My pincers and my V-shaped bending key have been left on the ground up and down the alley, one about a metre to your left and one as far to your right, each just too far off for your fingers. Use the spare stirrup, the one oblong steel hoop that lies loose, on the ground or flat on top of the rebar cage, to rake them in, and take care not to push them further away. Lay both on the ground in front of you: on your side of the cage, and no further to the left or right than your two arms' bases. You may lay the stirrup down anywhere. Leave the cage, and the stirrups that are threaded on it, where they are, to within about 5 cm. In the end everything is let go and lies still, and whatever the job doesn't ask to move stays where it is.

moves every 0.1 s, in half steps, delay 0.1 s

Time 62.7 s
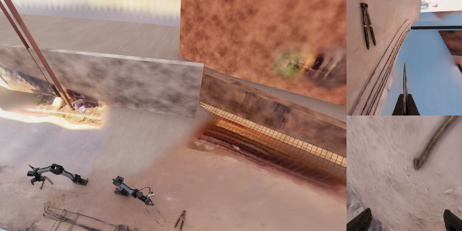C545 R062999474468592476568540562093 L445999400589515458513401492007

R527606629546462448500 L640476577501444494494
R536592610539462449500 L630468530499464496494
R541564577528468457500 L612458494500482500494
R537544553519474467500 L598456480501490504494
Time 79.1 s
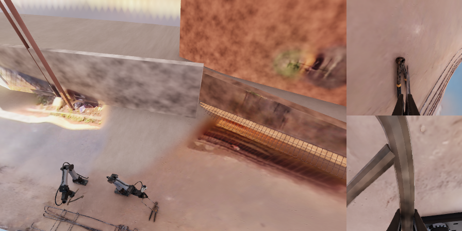C545 R186999437499600505407497535016 L420999428576565493560426470007

R554522508491474497490 L498490511502494498494
R556536509491472495490 L499492508502494498494
R552548508491474495490 L503492508501494496494
R554560510493474497490 L505494505
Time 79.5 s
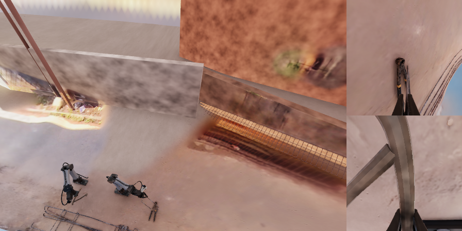C545 R194999439498600504402497520016 L419999429576565494561427470007

R548566507493476497490 L505494505
R536562500491482495490 L505494505
R526554496489490494490 L505494503
R519544491489494494490 L504494501
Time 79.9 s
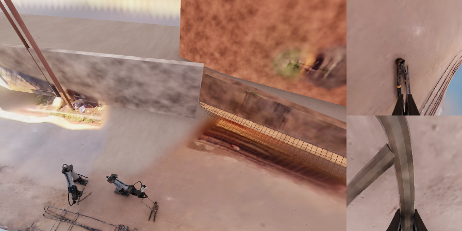C545 R200999442497600505400496508016 L419999429576565495561427470007

R514536488489496494490 L504494501
R510530488491498495490 L504494499
R509524493491498495490 L506496499
R507518495493498495490 L506496499
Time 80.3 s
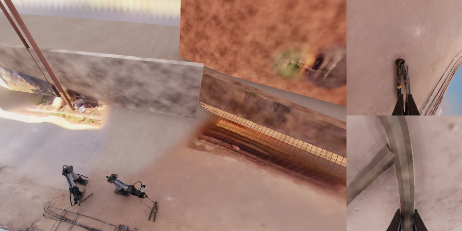C545 R202999442497600504400497506016 L418999429576565496561427470007

R506516497493498495490 L506496499
R506516497493498497490 L504496497
R504516499495498497490 L504496497
R504514499495498497490 L504496497
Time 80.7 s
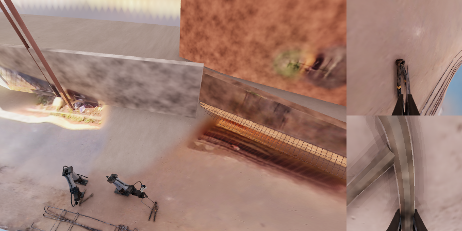C545 R202999441498600503400498506016 L419999429576565496561426470007

R504512501 L504496497
R502512502 L504496497
R502510502 L504496497
R502510502 L504496497
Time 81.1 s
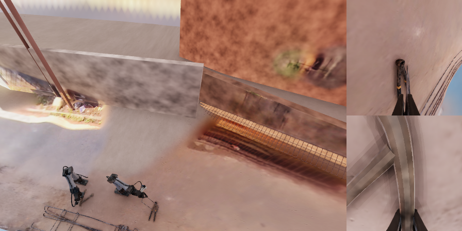C545 R202999442498600504400498506016 L419999429576564496561426470007

R502508502 L504496497
R502508502 L504496497
R502508502 L504496497
R502508502 L502496498
R502508502 L502498498
R502508502495500497540
R502508502495500497540
R502510502495500497531
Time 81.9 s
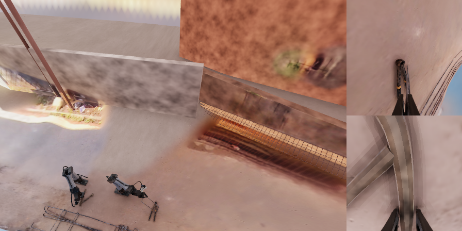C545 R202999441498600502400498506039 L419999429576564496561426470007

R501508508
R499508508
R499508508
R498508511
